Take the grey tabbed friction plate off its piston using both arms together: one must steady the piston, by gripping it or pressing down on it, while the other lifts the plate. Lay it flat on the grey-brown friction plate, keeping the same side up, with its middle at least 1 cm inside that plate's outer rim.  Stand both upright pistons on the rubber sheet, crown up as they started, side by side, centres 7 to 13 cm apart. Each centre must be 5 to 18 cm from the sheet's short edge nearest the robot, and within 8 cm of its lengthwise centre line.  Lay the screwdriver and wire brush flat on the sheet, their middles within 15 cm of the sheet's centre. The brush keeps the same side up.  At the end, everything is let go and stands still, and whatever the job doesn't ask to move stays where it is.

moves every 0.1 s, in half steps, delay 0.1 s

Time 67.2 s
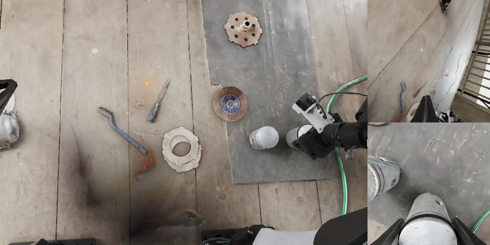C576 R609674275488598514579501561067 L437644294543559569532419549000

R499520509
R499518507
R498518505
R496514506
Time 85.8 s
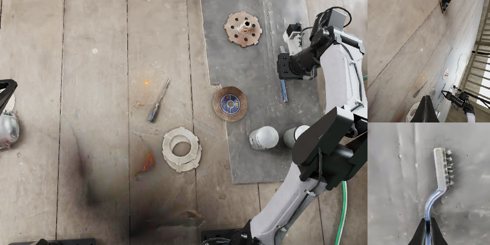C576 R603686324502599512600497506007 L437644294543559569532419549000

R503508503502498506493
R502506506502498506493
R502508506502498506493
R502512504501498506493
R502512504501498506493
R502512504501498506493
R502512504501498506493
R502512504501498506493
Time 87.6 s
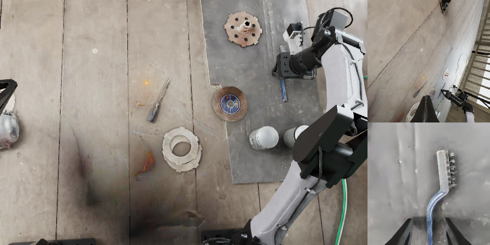C576 R603687325498599513600501506044 L437644294543559569532419549000

R503510492
R503510492
R505502491
R505494491
R501470491
R499448492
R478428485497504497500
R457418475495506498500
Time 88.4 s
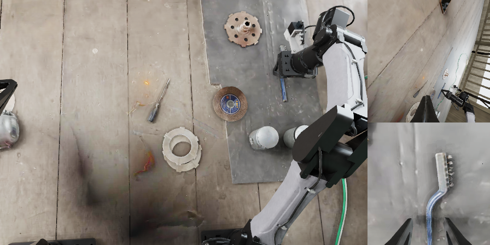C576 R603685326498599514600501506044 L437644294543559569532419549000

R431428462492512497500
R413424459496514495500
R408420457499516494500
R414426457501518493500
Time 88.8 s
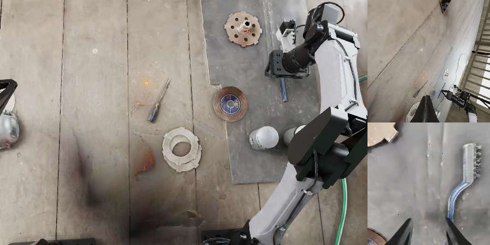C576 R593683322496600508600504504044 L437644294543559569532419549000

R424436459501522493500
R426446460501524493500
R451450471505520491500
R448450475507520491500
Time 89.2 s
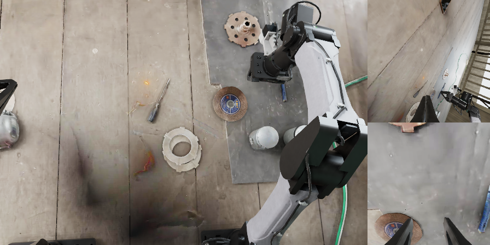C576 R578680317496600504600504498044 L437644294543559569532419549000

R444448476509520490500
R434448472507522491500
R447450479509516492500
R447452477509518492500
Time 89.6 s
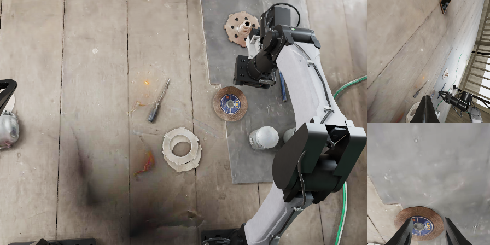C576 R568680313497600502600503492044 L437644294543559569532419549000

R444454472508520492500
R434454468508522492500
R448454476509518492500
R446456475508518492500
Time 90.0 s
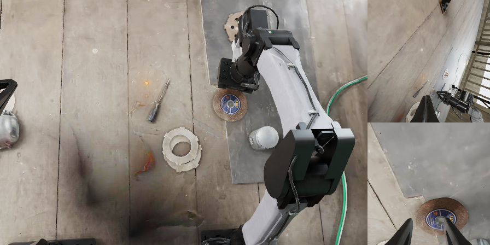C576 R559680310498600500599502487044 L437644294543559569532419549000

R445458474508520492500
R436460467508522492500
R452458470508518492500
R449458472508518494500
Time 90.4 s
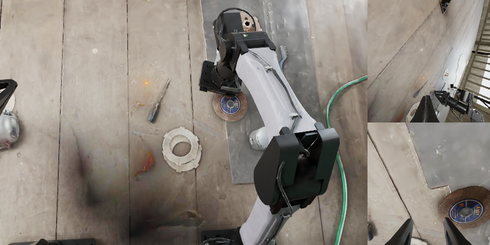C576 R547680307499600499598501482044 L437644294543559569532419549000

R447458473508520494500
R437460466508522494500
R452460470508518494500
R449464468507518495500
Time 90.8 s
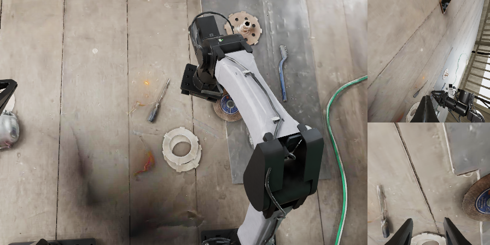C576 R535680303499600498597500476044 L437644294543559569532419549000

R447466468507520495500
R442468466505522496500
R452470470505518496500
R458472474505516496500
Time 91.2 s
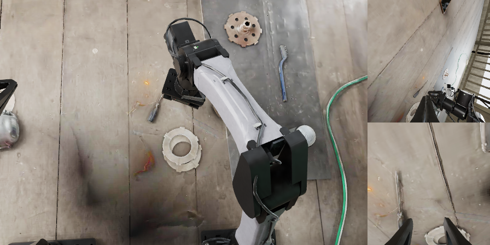C576 R524680299499600498596500471044 L437644294543559569532419549000

R468474481505516496500
R471476482503516497500
R472478486503514497500
R475480487503512497500
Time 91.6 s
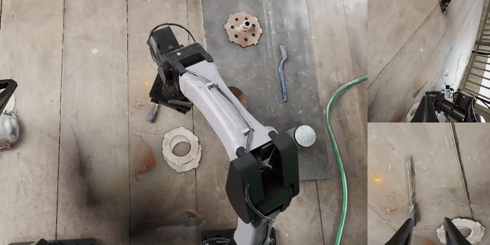C576 R518680296499600498594500466044 L437644294543559569532419549000

R481484486500510496500
R486488487500508496500
R487488486500508496500
R487486484500508496500
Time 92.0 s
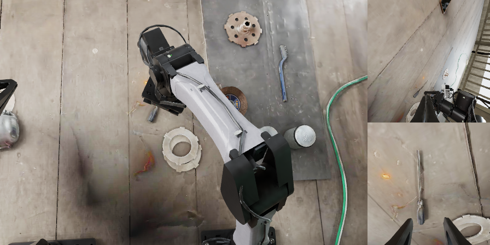C576 R514680295499600499593500463044 L437644294543559569532419549000

R485486485500508496500
R491486489500506496500
R496484491500504496500
R501482491
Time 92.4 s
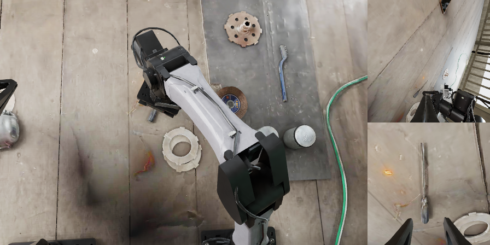C576 R512681294499600498592500462044 L437644294543559569532419549000

R503482492
R504482489
R502482490
R502482490
R504482489
R502482490
R502482490
R504482489
R504482489
R502482490
R502482490
R504482489
R502482490
R502482490
R502482490
R502482490
R502482490
R505482491
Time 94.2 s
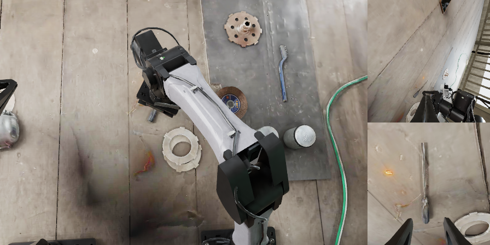C576 R511681294499600498592500461044 L437644294543559569532419549000

R506484493
R507486497
R506486499
R507486501
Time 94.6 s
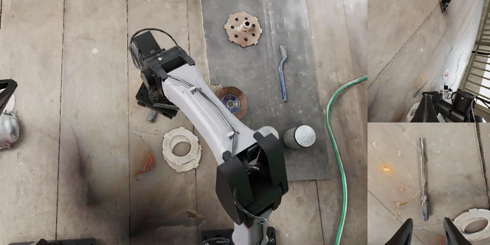C576 R511681293500600497592499461044 L437644294543559569532419549000

R505486502
R505494502504500498485
R503500501504500498485
R499518503504500498492
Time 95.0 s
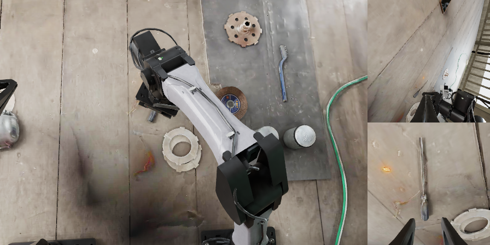C576 R511680293500600497592499461038 L437644294543559569532419549000

R495534504
R495534504
R498546501
R501548502
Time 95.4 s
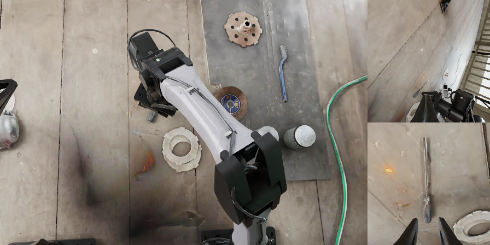C576 R510682294500600498592500461030 L437644294543559569532419549000

R501546502
R499542503
R501532502
R503530501
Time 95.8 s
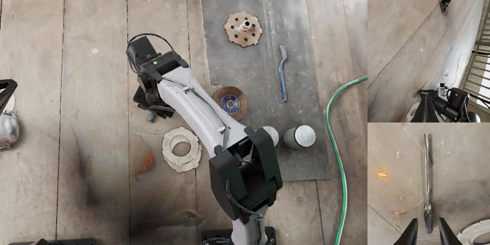C576 R510686294500600498592499460030 L437644294543559569532419549000

R504532500
R504536498
R506534498
R506530498
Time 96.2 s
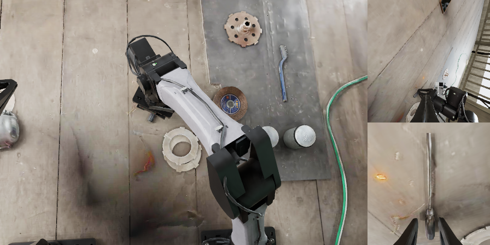C576 R509688294499600498592500461030 L437644294543559569532419549000

R506526498
R506522499
R506522498
R507520497
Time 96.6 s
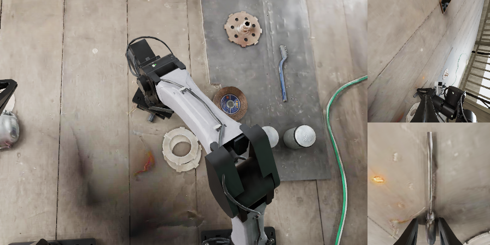C576 R509690294499600498592500460030 L437644294543559569532419549000

R507520497
R507520497
R507520497
R507520497
R507520497
R507518497501500497469
R508518494500500496469
R503518497499500498487
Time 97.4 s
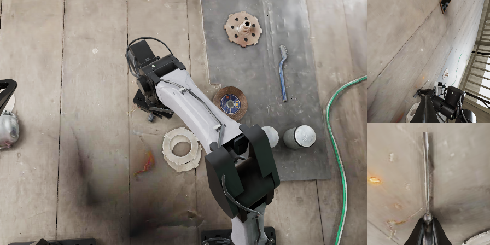C576 R510690294501600498592498461014 L437644294543559569532419549000

R503518497500500500487
R502518495500500500487
R503516497
R503516497
R502504495
R502494495
R503472497
R502450499
R517432504500498500490
R531414511500496500490
R556416519503490501490
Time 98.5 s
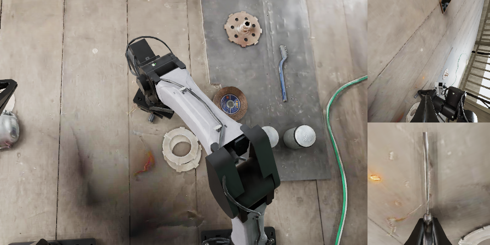C576 R510688294502600497592497461014 L437644294543559569532419549000

R579420522503484501490
R581428522503484503490
R584434523505480502490
R582442519505476502490
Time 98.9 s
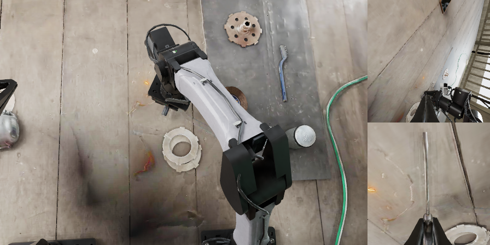C576 R519684297502600496593497462014 L437644294543559569532419549000

R589448519505474502490
R569454509503478501490
R571456509503478501490
R574458510503476501490
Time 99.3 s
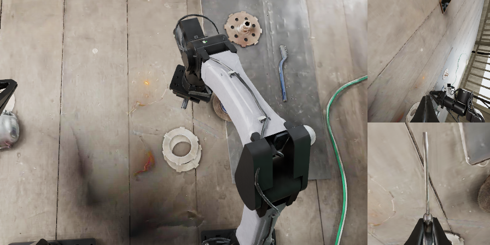C576 R531682302501600497595498468014 L437644294543559569532419549000

R584458514505474502490
R569458509505480502490
R572460510505480502490
R573460512504476500490
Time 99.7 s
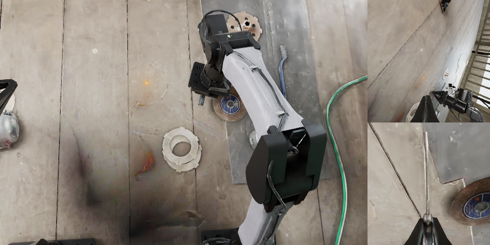C576 R542682305501600496597498475014 L437644294543559569532419549000

R581462517504474500490
R565462514504478500490
R569464518507480501490
R571468524506476499490
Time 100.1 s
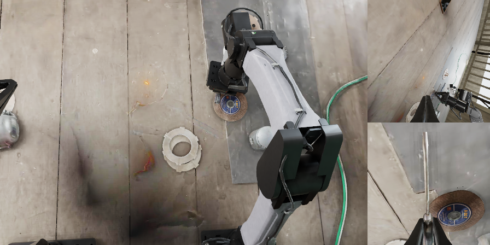C576 R554681307500600496599499483014 L437644294543559569532419549000

R582472528504474500490
R565474524504480500490
R570488520500480500490
R572500515497478499490
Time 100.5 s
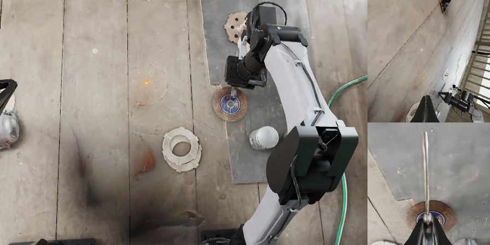C576 R565679311500600500599500490014 L437644294543559569532419549000

R579502521497476499490
R580504520500476500490
R573504519500478500490
R556504515500480500490
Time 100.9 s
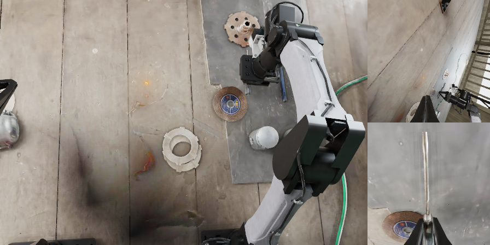C576 R576682315500600499600500497014 L437644294543559569532419549000

R533498512500484500490
R521502508500486500490
R518502507502490499490
R520506511502492499490
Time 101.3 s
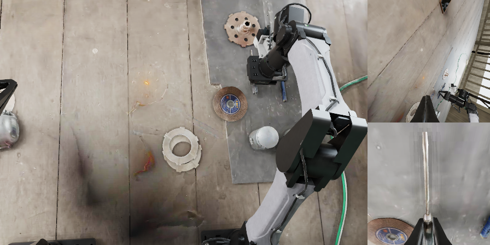C576 R580685316500600498600501503014 L437644294543559569532419549000

R520504511502494499490
R519504514
R516502517506496499490
R516500522508496499490
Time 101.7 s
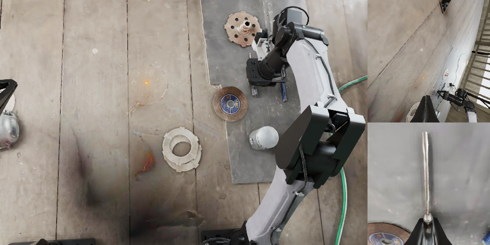C576 R581688315499600495600501505014 L437644294543559569532419549000

R515500520508498499490
R515504520506498499490
R515508520506498499490
R515506520506498499490
R514506518506498499490
R514506518506498498490
R514506518506498498490
R513506516
R515506515
R515506515
R515506515
R515506515
R515506515
R513506516
R512506512
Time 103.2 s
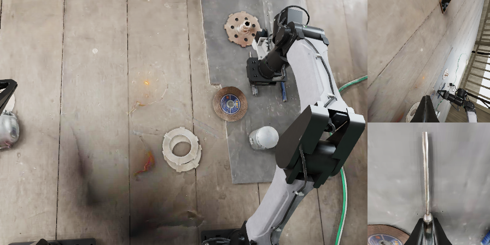C576 R581688316499600497600501505014 L437644294543559569532419549000

R510506509
R509506507
R509506507
R509506507
R509506507
R509506507
R509506507502500499517
R508506508502500499517
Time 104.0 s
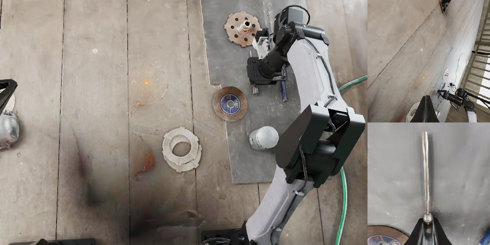C576 R581688317500600497600501506014 L437644294543559569532419549000

R509506507502500499514
R507506501
R507506501
R507506501
R507500501
R507492501
R508470499
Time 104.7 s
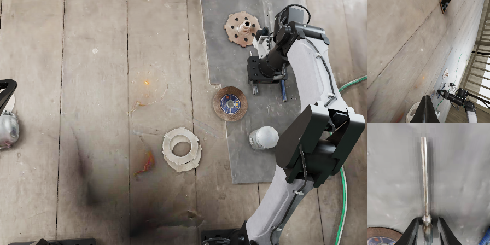C576 R582688318500600498600500506029 L437644294543559569532419549000

R507448497
R509416485503500501500
R507390466505498502500
R513372438508498503500
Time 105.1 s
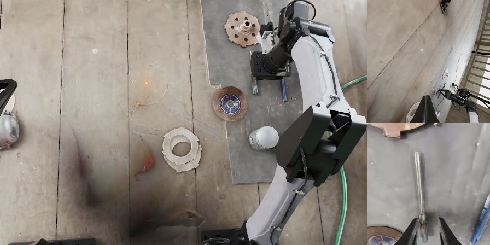C576 R583685320501600501600499506029 L437644294543559569532419549000

R517342423516498502500
R508362433516498502500
R507368430519498503500
R505382420518496505500
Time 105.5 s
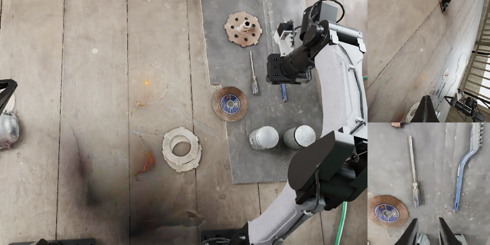C576 R588671314502600507600498504029 L437644294543559569532419549000

R508378403518496507500
R513360403525496507500
R508350403527494508500
R500356400526492510500
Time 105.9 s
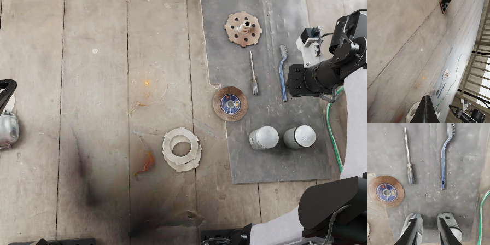C576 R594653302504598517600496503029 L437644294543559569532419549000

R491378404523492512500
R486394408518490512500
R479418426514490512500
R473434442511490510500
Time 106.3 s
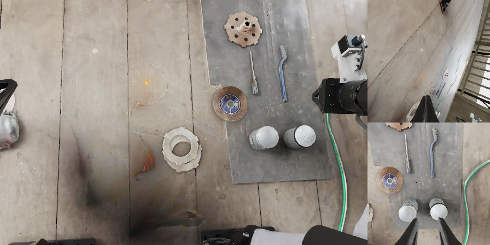C576 R600637291504596528600496502029 L437644294543559569532419549000

R470448461511490510500
R468452472512492508500
R469452479512494508500
R470452480513494505500
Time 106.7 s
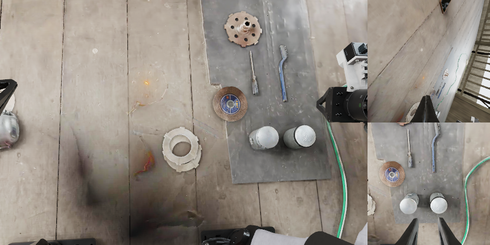C576 R600635288501596527600498504029 L437644294543559569532419549000

R470452480513494505500
R471452482513496505500
R471452482513496505500
R471452482513496505500
R472452481513496505500
R472452481513496505500
R472452481513496505500
R472452481513496505500
R473452483515496504500
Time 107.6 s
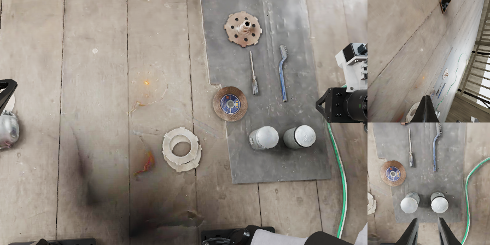C576 R599635287500596527600499504029 L437644294543559569532419549000

R476456484512496503500
R483468490509498501500
R489484494
R491490495
